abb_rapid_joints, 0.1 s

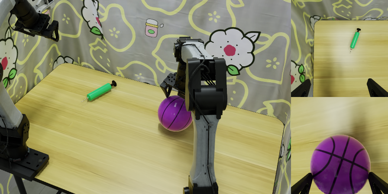R joints 26 111 95 -64 -3 39, 365 -122 124, 13 12 -98, -21 -97 -15, 95. L joints 12 77 98 -83 7 11, 280 349 319, 49 -2 -87, -1 -100 1, 95. Camera -552 -379 907, 72 30 -63, 40 -92 1
T_ROB_R: MoveAbsJ [26.1,111.5,95.1,-63.8,-2.8,38.5], vmax, fine, tool0;
T_ROB_R: g_MoveTo 94.6;
T_ROB_L: MoveAbsJ [12.3,76.6,97.8,-82.8,7.1,10.7], vmax, fine, tool0;
T_ROB_L: g_MoveTo 94.6;

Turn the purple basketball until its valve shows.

T_ROB_R: MoveAbsJ [33.8,110.1,88.1,-66.7,6.5,45.2], vmax, fine, tool0;
